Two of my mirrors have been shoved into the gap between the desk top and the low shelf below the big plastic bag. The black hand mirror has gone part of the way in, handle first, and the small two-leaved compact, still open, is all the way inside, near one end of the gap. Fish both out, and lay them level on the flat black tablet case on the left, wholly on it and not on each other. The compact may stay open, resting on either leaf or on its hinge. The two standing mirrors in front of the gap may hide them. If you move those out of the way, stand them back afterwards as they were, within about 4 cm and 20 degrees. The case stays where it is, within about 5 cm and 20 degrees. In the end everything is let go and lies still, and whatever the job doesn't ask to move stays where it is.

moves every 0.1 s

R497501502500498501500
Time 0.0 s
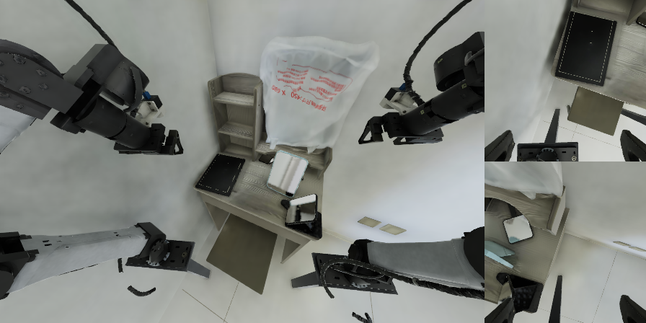C546 R599566330504589545600500491093 L445563324507587549599498489093

R493502505501496503500
R485505510502490506500
R477507516503485509500
R470510520504480511492
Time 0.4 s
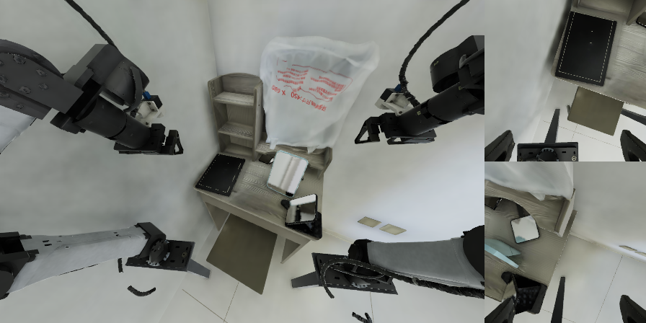C546 R597566331499589546600503496093 L445563324507587549599498489093

R466510523505477513492
R463509522507476514491
R462508522508475515495
R460508520508475515493
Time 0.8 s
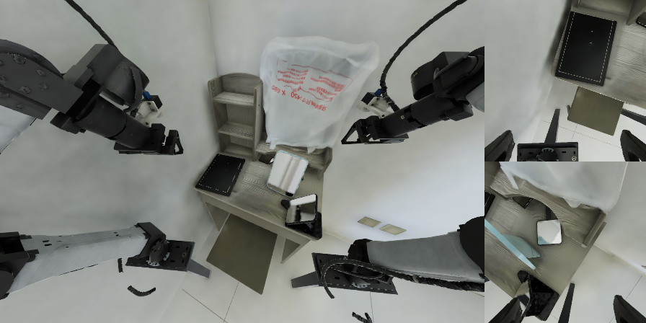C546 R589571337480586547598515515082 L445563324507587549599498489093

R460508520509474515495
R460509518509474515492
R461510516510474515494
R461512514510475515491
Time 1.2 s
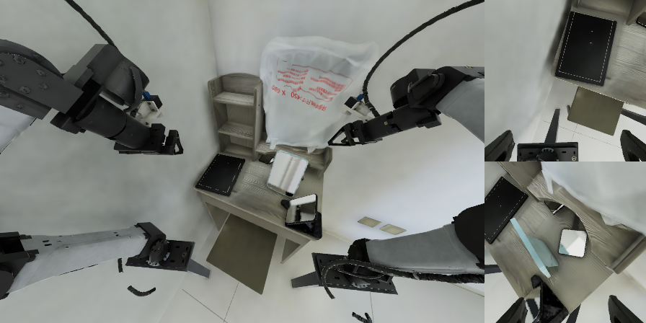C546 R579575343458579545589525538073 L445563324507587549599498489093

R462514512510475516494
R462519510510475516490
R464522508510476516492
R471515504509481512495
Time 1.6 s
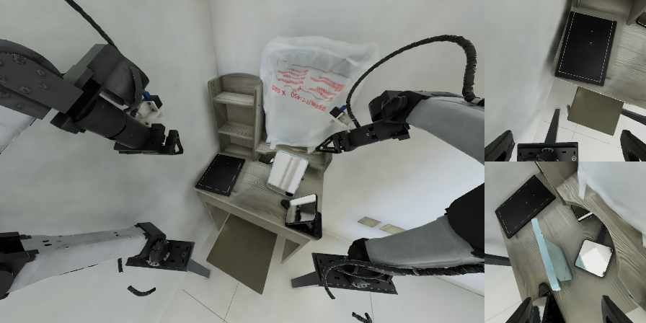C546 R569585346438569538573534559061 L445563324507587549599498489093

R476512502509484511492
R480509501508486509493
R481511499506487509500
R483512498504489508500
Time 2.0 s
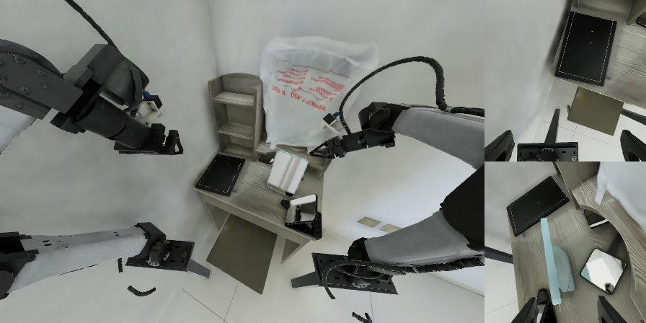C546 R565590347430562534564534569054 L445563324507587549599498489093

R484510497503491507500
R487505497503493506500
R488503497502494506500
R489504497501494506500
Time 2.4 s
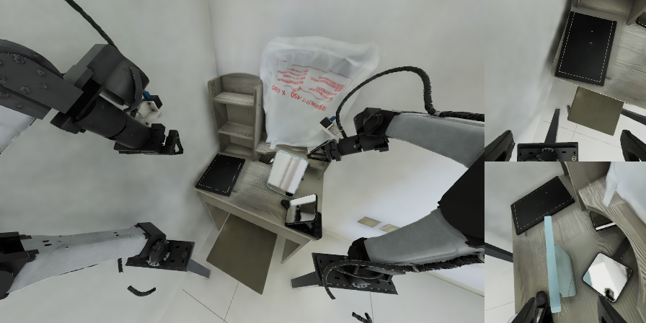C546 R563592347427560533560533573054 L445563324507587549599498489093

R489506496500494506500
R489508495500494505500
R489507495499494505500
R490504495499495505500
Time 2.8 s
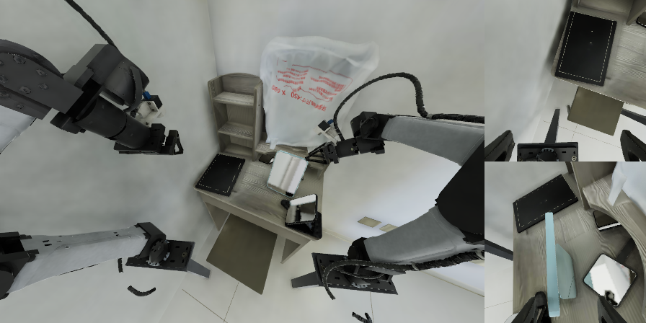C546 R562595346425559531557533575054 L445563324507587549599498489093

R491501496499496505500
R492499495499497505500
R492498495499497505500
R492499495499498505500
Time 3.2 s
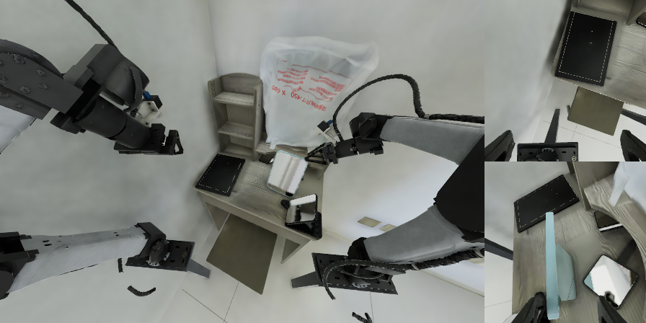C546 R562595347425558531556533576054 L445563324507587549599498489093

R493499495498498504500
R493498495498498504500
R493497495498498504500
R493497495498498504500
R493497495498498504500
R493497495498498504500
R493497495498498504500
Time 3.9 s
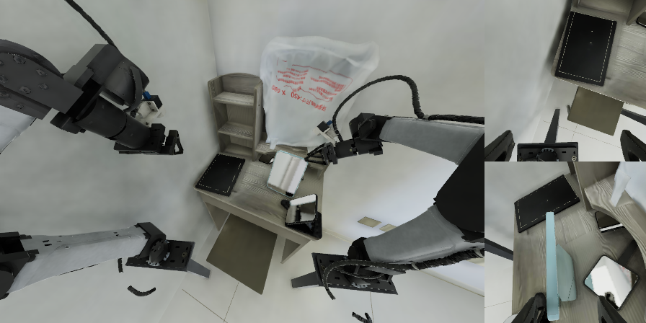C546 R561595347424558530556533576054 L445563324507587549599498489093

R493497495498498504500
R495498496499499503500
R497499497
R499500498
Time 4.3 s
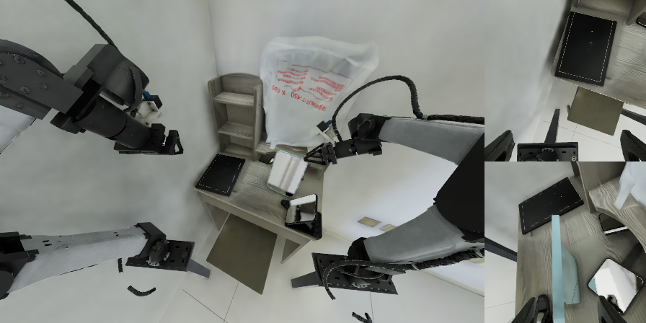C546 R560595346423556530554534577054 L445563324507587549599498489093

R499500498
R499500498
R499500498
R499500498
R499500498
R499500498
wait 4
R498501500
R496502500
R490505502499500500500
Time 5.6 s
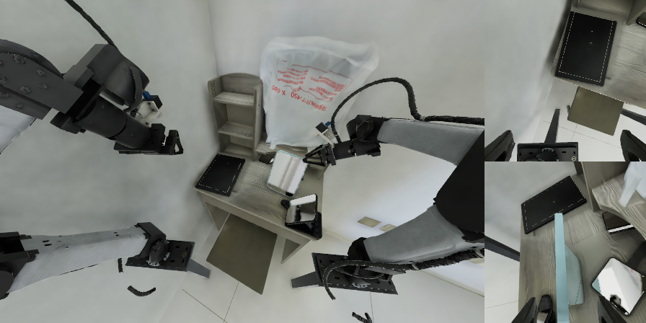C546 R559596345422556528553537576054 L445563324507587549599498489093

R486506504
R483507507
R483509509502501500500
R485508511503502499500
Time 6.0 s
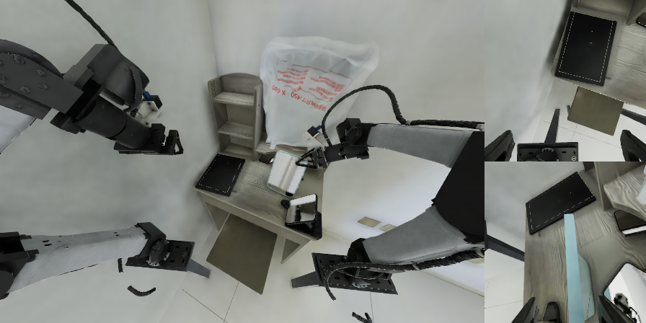C546 R552599345420555524551540576054 L445563324507587549599498489093

R486507512503502499500
R490504512504503498500
R495503512504503498500
R500502511504503497460
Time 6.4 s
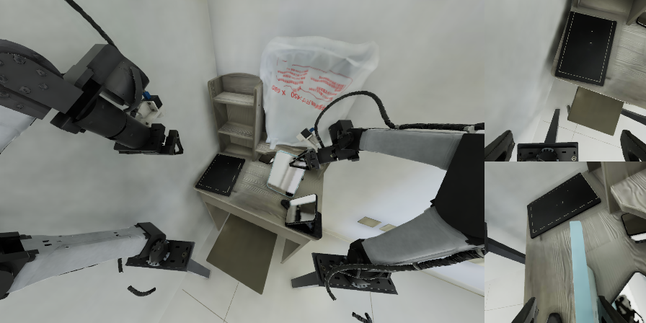C546 R547601345419554524550541576045 L445563324507587549599498489093

R503500510504503497460
R504500508503503497463
R503500507503502497485
R502499505503501498491
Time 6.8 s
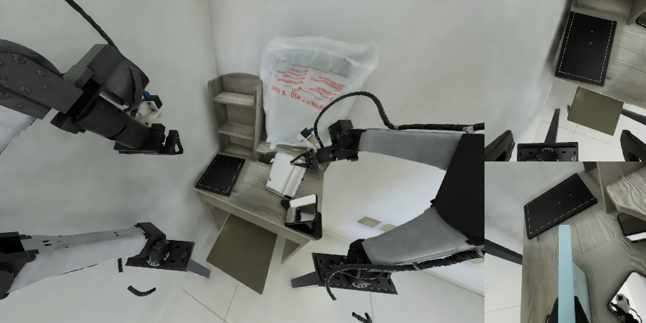C546 R548602346420554525551540576010 L445563324507587549599498489093

R502498506503501498491
R502498506503501498491
R502495506503501498491
R503492506503501498491
R502486506503501498491
R502480506503501498491
R502477506504501498491
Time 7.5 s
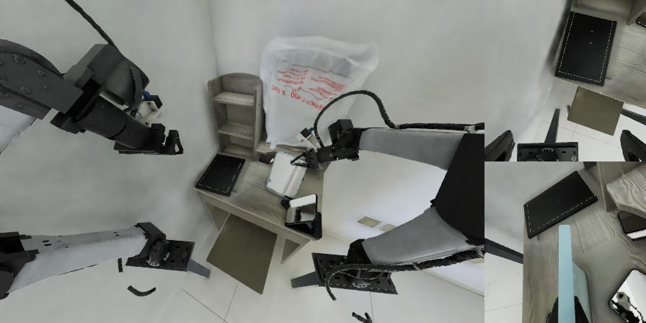C546 R548601346421556524552541575010 L445563324507587549599498489093

R502475507505501499491
R501478507506501499491
R501480507506500499491
R501482508506500499491
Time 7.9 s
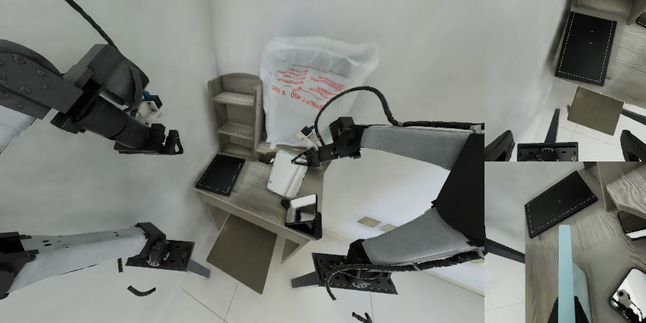C546 R548600346421556524552542574010 L445563324507587549599498489093

R501482508506500500491
R501483508507500500491
R501484508507500500491
R501484509507500500491
R501484509507500500491
R501484509507500500491
R501484509507500500491
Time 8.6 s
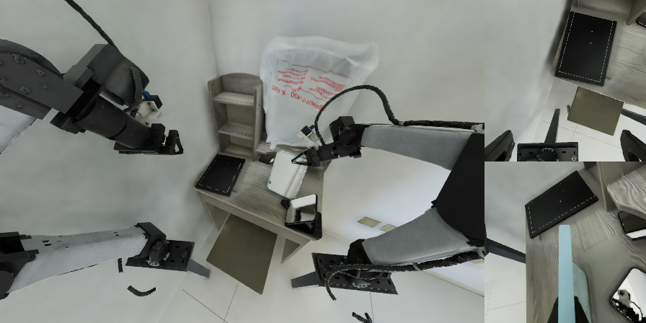C546 R548599346421557524552542574010 L445563324507587549599498489093

R501484509507500500491
R501486508506500500491
R501490505505500500491
R501494502503500500491
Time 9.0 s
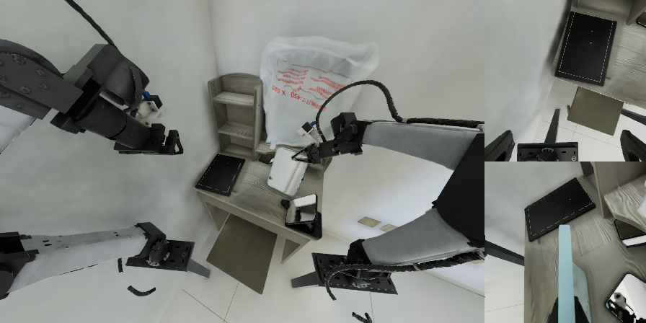C546 R548596347421556526553539576010 L445563324507587549599498489093

R500496502
R500497502
R500497502
R500497502
R500497502
R500497502
R500497502
R500497502
R501497501
R500498501
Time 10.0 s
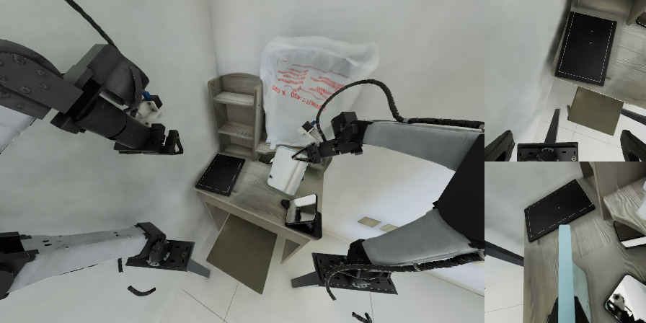C546 R548596348421556527553538576010 L445563324507587549599498489093

hold
hold
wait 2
R506500498 L506505504501502500500
R511500497500501500491 L511510508503504501500
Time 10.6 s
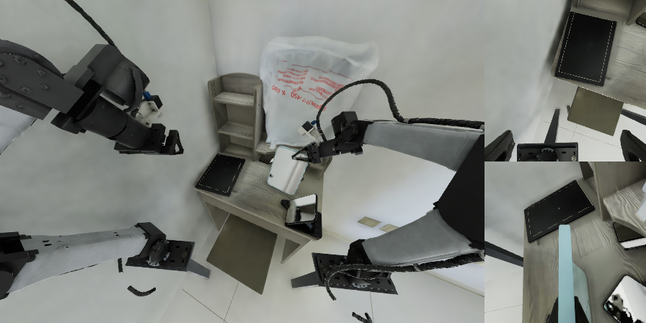C546 R548596348421555527552537577010 L446564324507587549599498489093

R519501493500502500491 L520518515505507502491
R526501490 L527521522508509502491
R528502486499502501491 L529520527511509502494
R527503483 L530518530513509502491
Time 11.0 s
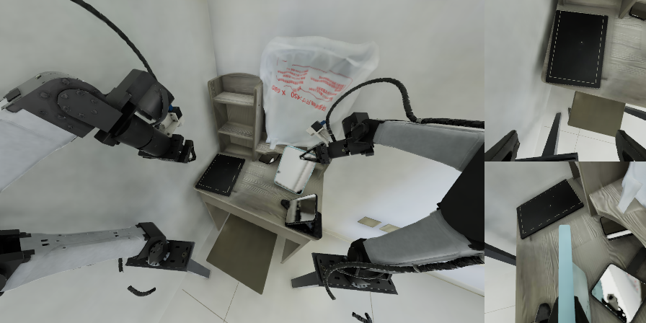C546 R557596347424557532557534575010 L453573328510586550598501479083

R525503481498500502491 L531517531514509502492
R524503480498499503491 L532517532514509502500
R516501483498499503491 L525511527512507501500
R516501482498499504491 L526512527512507502492
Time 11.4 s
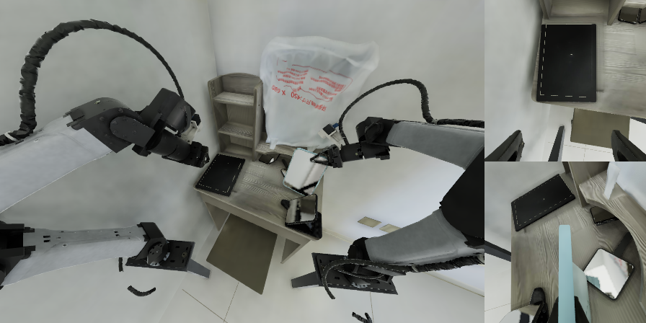C546 R566597344426558534559532574010 L462580334514582555595504470075

R517502482498499504491 L529513527513507502492
R523502481498500505491 L533519528513508503495
R517502484497500505491 L526514524511506503500
R514503484496499505491 L527512524512506502492
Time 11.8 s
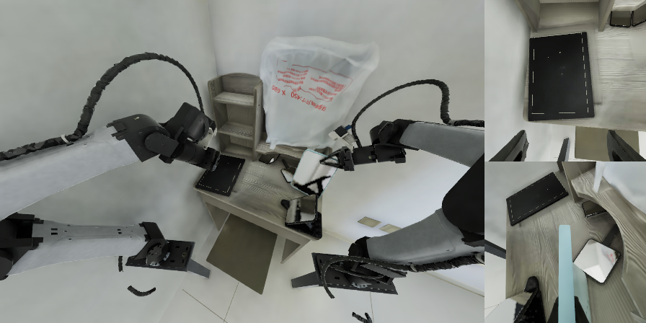C546 R574596341427558537561529574010 L470587339516579560592510462068

R513505484495499506491 L529511525514506502492
R517507483495499506491 L534518526514507503495
R513508485494500507491 L527515522512505503500
R507507486494499507491 L527512522512505502492
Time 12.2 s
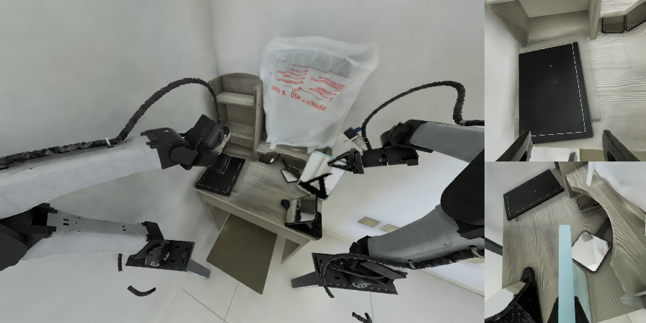C546 R581597339428558538562527574010 L479594344518574564589516456060

R502505487494499507491 L530510523513505502492
R503504487494500507491 L534516524514505503500
R502504489494500507491 L528514519511504503500
R499504490493500508491 L527514519512503503492
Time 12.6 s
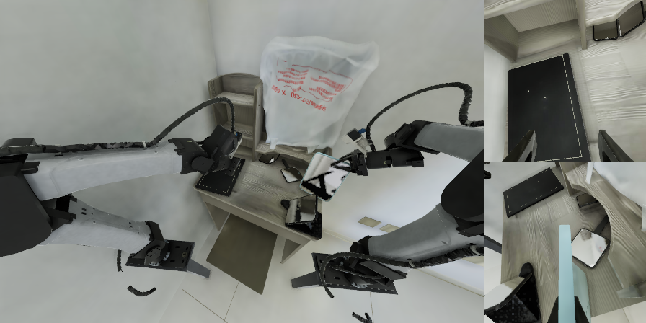C546 R583597337428558539561526575010 L488601349520570569585522452053

R496505491492500508491 L529511521513503503492
R495504491492500508491 L534517522514504504500
R496504492492501508491 L527515517511503504500
R496504492492501508491 L527514517512503503492
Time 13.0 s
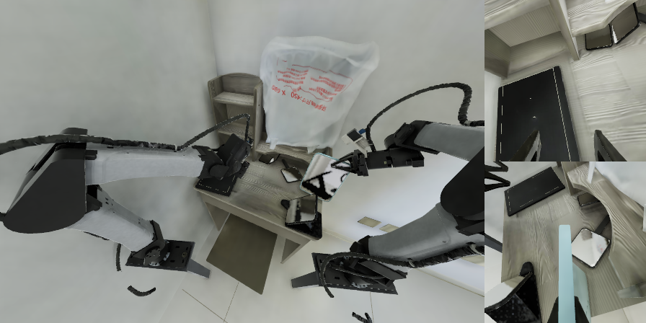C546 R583597337428558538560526575010 L496608353521566572581529450048

R496504492492501508491 L529511518513502503492
R496504492492501508491 L534516519513503504495
R496504492492501508491 L528512515511502504500
R496504492492501508491 L531506517512502503492
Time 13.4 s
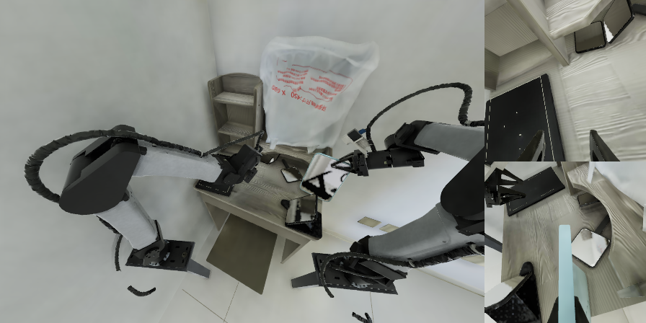C546 R583598337428558538560526575010 L505617356520562576576539448038

R496504492492501508491 L535501520514501502493
R495503493493501507491 L541506521515501503500
R495501494495500505491 L531506516512501503500
R496499496497500504491 L529508515511501503493
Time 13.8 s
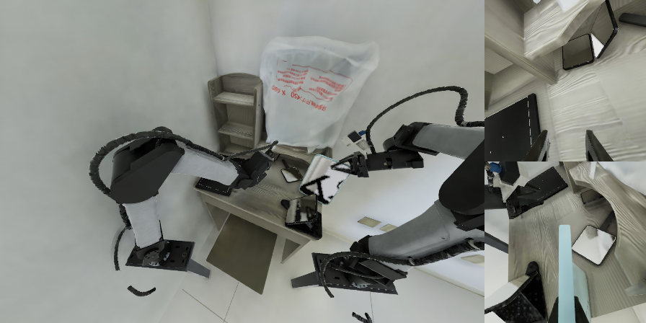C546 R582599336426556536560532573010 L515623360520556580572547449032

R496499497498500503491 L531506517512500503493
R497499498498500503491 L538509519513500504495
R497499498 L530509513510500504500
R498500498 L524508512509500503500
